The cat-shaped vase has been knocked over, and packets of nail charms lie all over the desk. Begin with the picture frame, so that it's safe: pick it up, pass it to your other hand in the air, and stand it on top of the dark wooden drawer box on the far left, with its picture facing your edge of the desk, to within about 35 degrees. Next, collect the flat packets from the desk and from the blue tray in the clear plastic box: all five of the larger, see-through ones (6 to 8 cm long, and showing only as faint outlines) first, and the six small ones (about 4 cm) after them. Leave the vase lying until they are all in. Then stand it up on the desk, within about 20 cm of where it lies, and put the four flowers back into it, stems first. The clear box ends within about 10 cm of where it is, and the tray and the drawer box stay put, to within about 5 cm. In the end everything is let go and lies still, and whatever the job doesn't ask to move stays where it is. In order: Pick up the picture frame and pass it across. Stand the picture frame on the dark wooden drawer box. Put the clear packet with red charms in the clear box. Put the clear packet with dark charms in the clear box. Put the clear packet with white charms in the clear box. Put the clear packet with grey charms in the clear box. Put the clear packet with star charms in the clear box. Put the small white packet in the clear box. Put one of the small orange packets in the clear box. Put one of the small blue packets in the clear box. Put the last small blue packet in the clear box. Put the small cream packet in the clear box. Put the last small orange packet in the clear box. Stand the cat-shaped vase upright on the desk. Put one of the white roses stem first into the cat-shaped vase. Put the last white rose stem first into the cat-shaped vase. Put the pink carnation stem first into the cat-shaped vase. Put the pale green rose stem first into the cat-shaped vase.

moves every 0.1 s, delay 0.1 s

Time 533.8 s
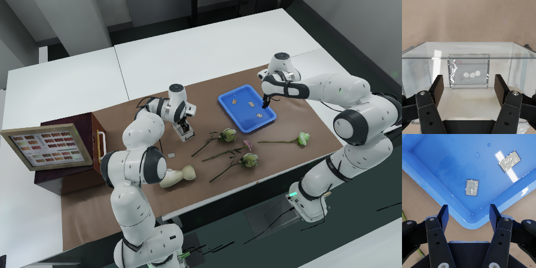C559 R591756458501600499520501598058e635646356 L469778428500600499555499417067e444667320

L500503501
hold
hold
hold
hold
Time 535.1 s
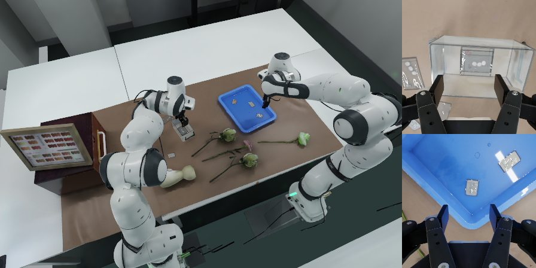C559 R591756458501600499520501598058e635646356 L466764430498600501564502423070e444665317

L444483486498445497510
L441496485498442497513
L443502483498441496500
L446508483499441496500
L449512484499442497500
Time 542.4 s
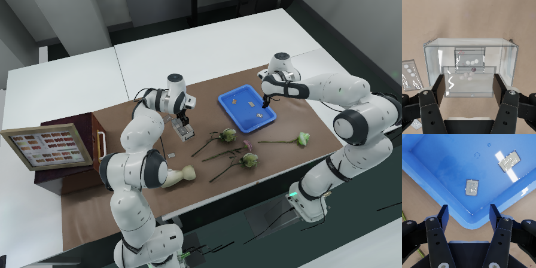C559 R591756458501600499520501598058e635646356 L470762429500600499555499417064e445663316

L500501497
L500501498
hold
hold
hold
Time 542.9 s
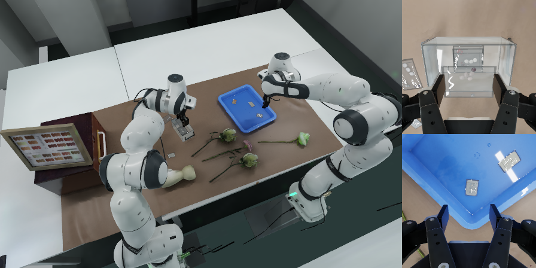C559 R591756458501600499520501598058e635646356 L470762428499600499555499416064e446663315

hold
L500511501
L500521501
L500535501
L500545502
L500547505
L500545507
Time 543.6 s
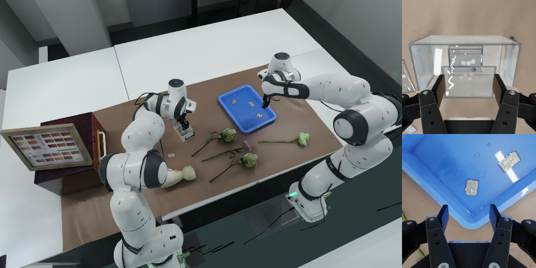C559 R591756458501600499520501598058e635646356 L469769426499600499555500417064e445664316

L501532508
L501520509
L502510509
L502505509
L502505509501500499514
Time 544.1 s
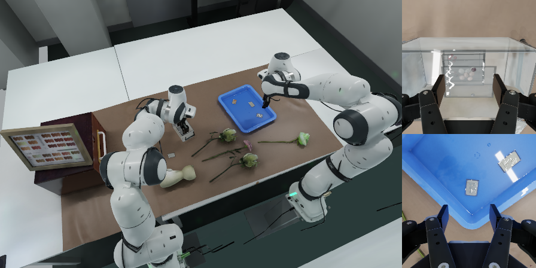C559 R591756458501600499520501598058e635646356 L469778426500600499555499417064e444666318

L502505508501500499510
L502505507500500499510
L502504506
L502502505
L502501504
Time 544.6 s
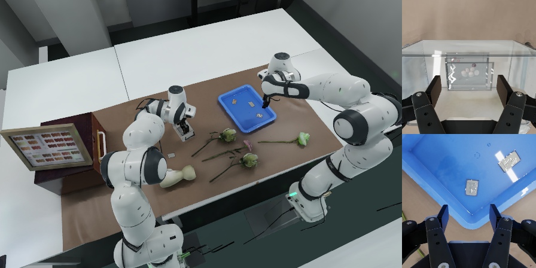C559 R591756458501600499520501598058e635646356 L469779427500600500555500417073e444667319

hold
hold
L499498498
L499498497
L499498497
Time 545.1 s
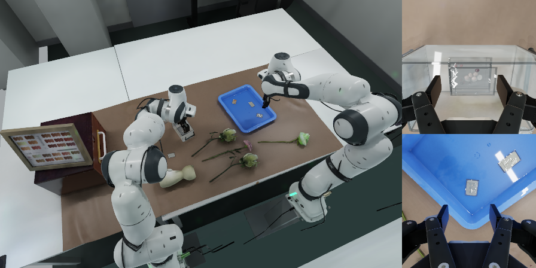C559 R591756458501600499520501598058e635646356 L470779429501600500555500417073e444668320

L499485497
L499471497
L498451499500498500500
L499435498500496500500
L491441504500479499500
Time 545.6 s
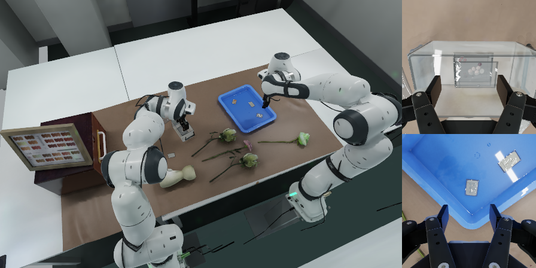C559 R591756458501600499520501598058e635646356 L468773430499600499556500417073e444667320

L484453510500463499500
L476475516500450499509
L473493522500444498509
L473503525500441497512
L475508529500440497500
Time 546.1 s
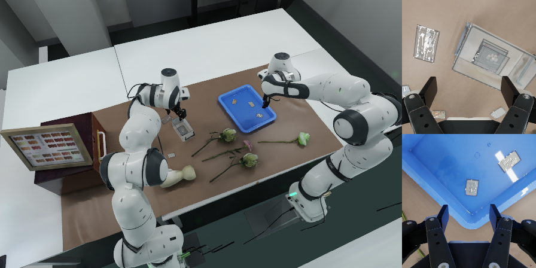C559 R592756458501600499520500598058e635646356 L459758434497600500589503455082e445666318

L475509531500439496505
L476509532500439496500
L476511532500440497500
L475514532500441497500
L482530527500452497500
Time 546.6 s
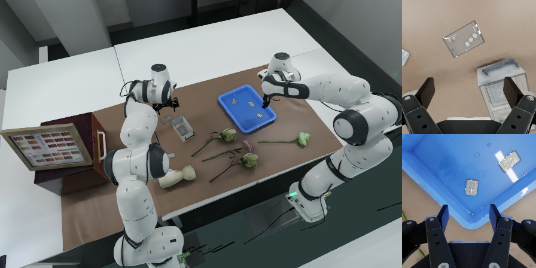C559 R592756458502600499520500598058e635646356 L446760444497600499595503531088e444673326

L488544522501463497500
L496557515500478497500
L501563510501488497500
L504554507501494496500
L504544505502496497500
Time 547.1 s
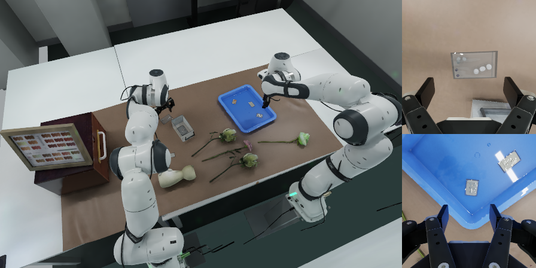C559 R592756458502600499520500598058e635646356 L441777449497600498578504563087e444683333

L503530503502497497500
L503520501502497497500
L502511500501497498500
L502505499501497498500
L502503499501498498500
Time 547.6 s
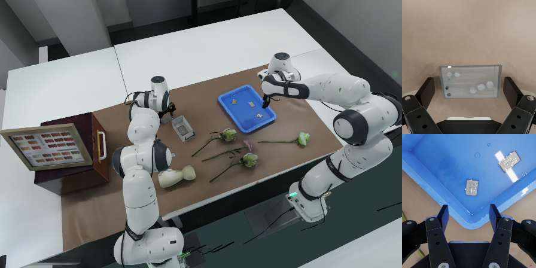C559 R592756458502600499520500598058e635646356 L441788450498600498577503564087e443687336

L502502499501498498500
L502502499501498498500
L502502499501498498500
L502502499501498498500
L501502499
L501501498
L501500498
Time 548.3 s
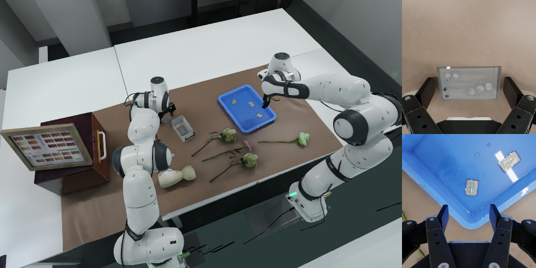C559 R592756458502600499520500598058e635646356 L442788451500600499576501565087e443687336

L501499498
L500498498
L500497499
L500497499
L500497499500500500460
L500498498500500500460
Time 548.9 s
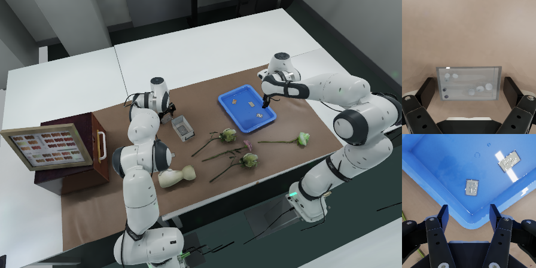C559 R592756458502600499520500598058e635646356 L442789451500600499576501565087e443687336

L500499498500500500460
L500502497500500500472
L500503498500500500473
L499502500500500500473
hold
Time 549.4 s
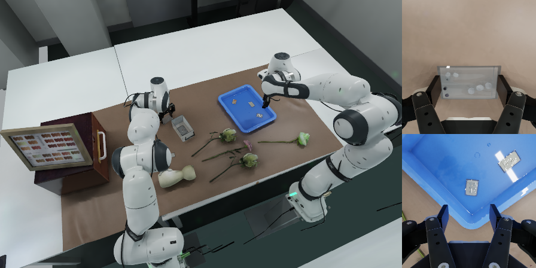C559 R592756458502600499520500598058e635646356 L442788450500600499576501565073e444686336

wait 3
L499487500
L499474500
L500453500
L500436499
L503425497499496499490
L507423495499491499490
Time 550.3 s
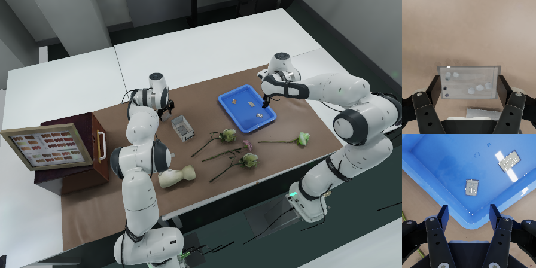C559 R592756458502600499520500598058e635646356 L442777450500600500575501566073e444683333

L518440487499475500490
L529459480499461500490
L537480472499450500490
L541495465499445500490
L540502462499443501490
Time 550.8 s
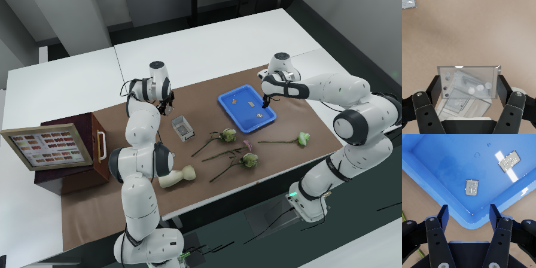C559 R592756458502600499520500598058e635646356 L450759445501600500541500591073e448674326

L538503461500442501490
L536503461500443501490
L535503462501444501490
L529501468501454500490
L524500475501463500490
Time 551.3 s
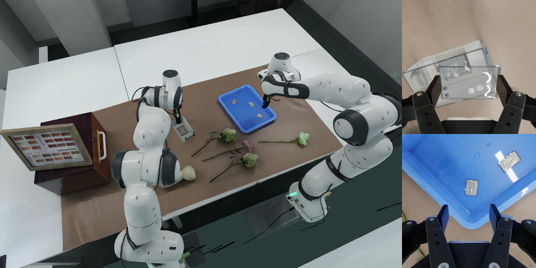C559 R592756458502600499520500598058e635646356 L465762433500600498468501595073e455666318

L515498484501478500490
L508497492501489500490
L504496498501496500490
L503495501
L504495502
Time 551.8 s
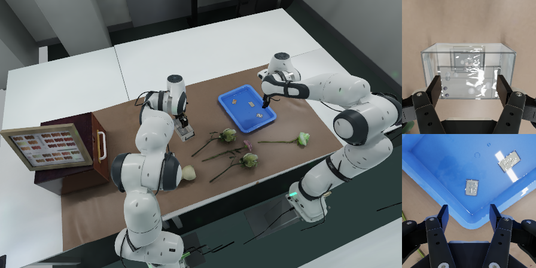C559 R592756458502600499520500598058e635646356 L468763427499600498445501583073e456662314

L505495502
L505495502
L504496501
L502497501
hold
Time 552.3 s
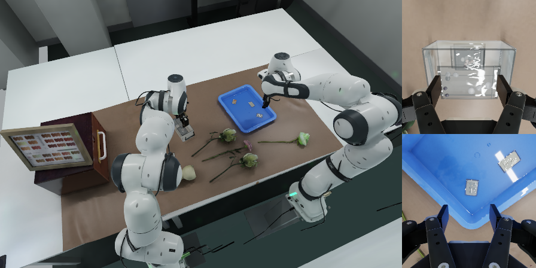C559 R592756458502600499520500598058e635646356 L470762428500600499445500583073e457662313

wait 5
L500512501
L500523500
L500538501
L500549502
L500551503
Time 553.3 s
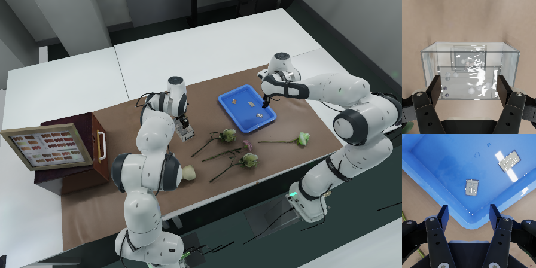C559 R592756458502600499520500598058e635646356 L469766427500600499445500583073e457662314

L500547503
L500532503
L500518503
L500507503
L500503503
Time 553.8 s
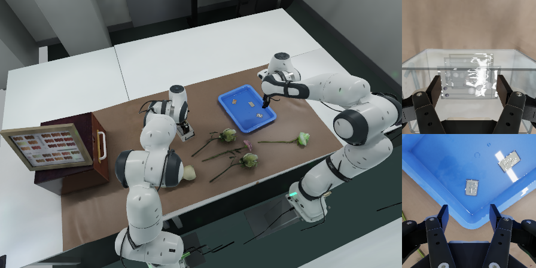C559 R592756458502600499520500598058e635646356 L469779427500600499445501583073e457666318

L500502503500500499514
L501502503500500499510
L500502503500500500510
L500502503
L500503502
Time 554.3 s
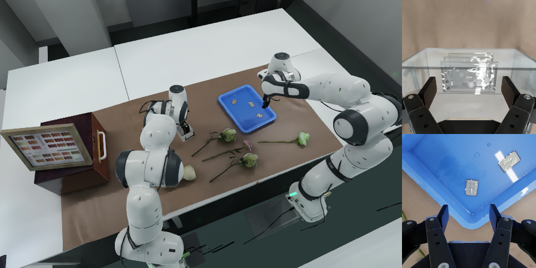C559 R592756458502600499520500598058e635646356 L470779427500600499444501583083e457666318

L500502502
L500502502
L500501502
L500500502
L500500502
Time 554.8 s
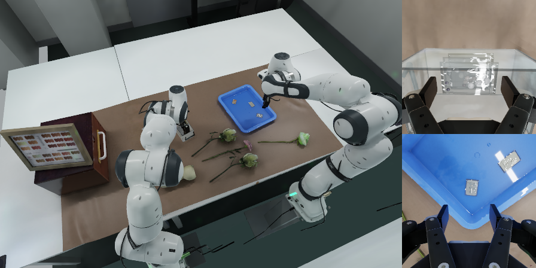C559 R592756458502600499520500598058e635646356 L470779427500600499444501583083e457666319

hold
L500485501
L500471500
L499451497
L498436492499501500500
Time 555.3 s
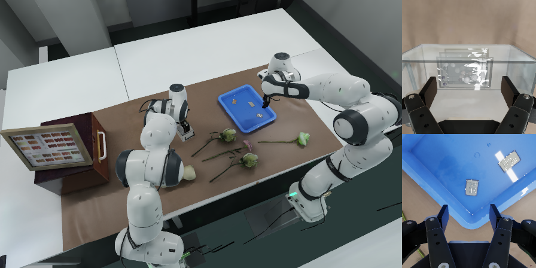C559 R592756458502600499520500598058e635646356 L470777429500600500444500583083e457665318

L490437469499506500490
L482445446499511500490
L473466422499516500477
L466483404499518500486
L464499394499519500486
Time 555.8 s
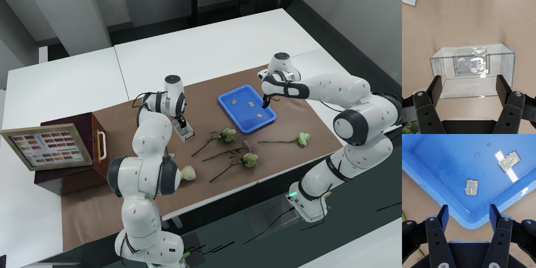C559 R592756458502600499520500598058e635646356 L466759421500600500453500588065e455658307

L464509392500520500500
L471525407501517500500
L478538423501514500500
L487551447502509501500
L493559466501506501500
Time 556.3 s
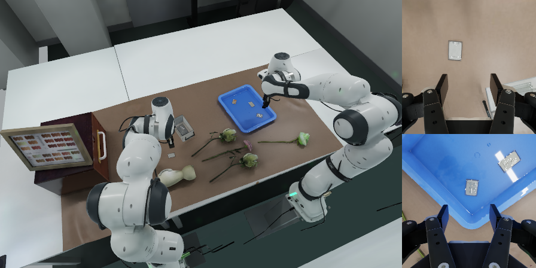C559 R592756458502600499520500598058e635646356 L456765393501600499471502596057e452649287

L496553479501504501500
L496545487500503501500
L497534492
L497525494
L497515494
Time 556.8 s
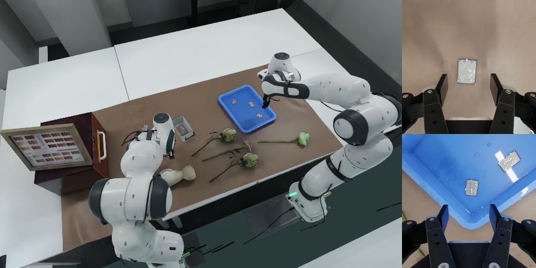C559 R592756458502600499520500598058e635646356 L456782387501600499473501596057e452650290

L497507494
L497502493
L497500493
L497500493
L497500493
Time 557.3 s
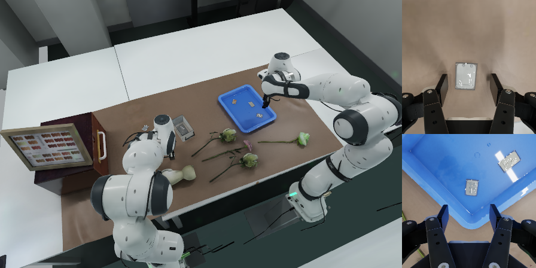C559 R592756458502600499520500598058e635646356 L456785388501600499473501596057e452651292

L497500493
L498500494
L499498495
L500497496
L500496498
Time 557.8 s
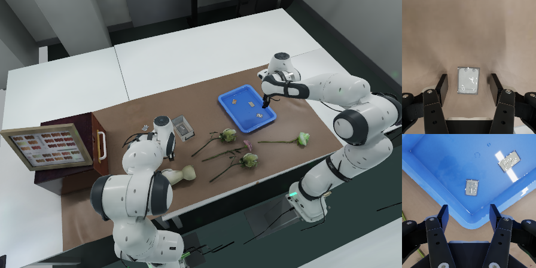C559 R592756458502600499520500598058e635646356 L455786386500600499474501597057e452651292

L500496498
L500497499
hold
hold
hold
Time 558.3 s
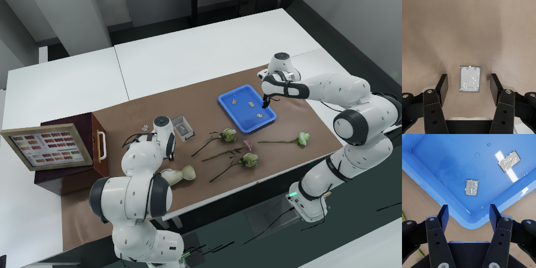C559 R592756458502600499520500598058e635646356 L455785386500600500475500597057e452650291

hold
hold
L500501500500500500460
L500501500500500500460
L500501501500500500460
L500501501500500500475
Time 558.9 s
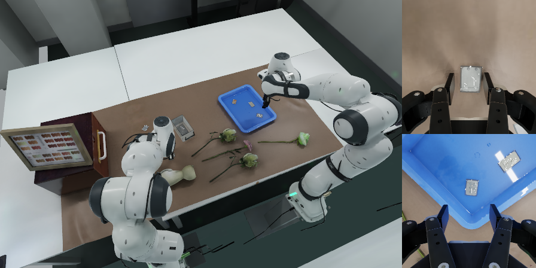C559 R592756458502600499520500598058e635646356 L455785386500600500475500597040e452650291

L500501501500500500489
L500501501500500500489
L500501501500500500490
hold
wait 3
L500489500
